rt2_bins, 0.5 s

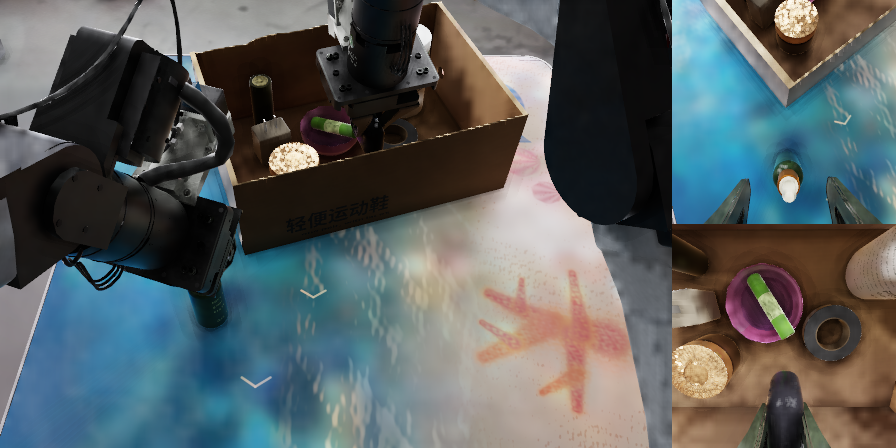R 434 -10 85, 18 6 -98, 32 -95 0, 22. L 256 139 109, 50 -17 -85, -33 -94 0, 55. Camera -81 21 554, 63 0 -78, 1 -100 0

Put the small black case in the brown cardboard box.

0 130 129 111 128 128 129 237 128 127 105 129 129 127 105
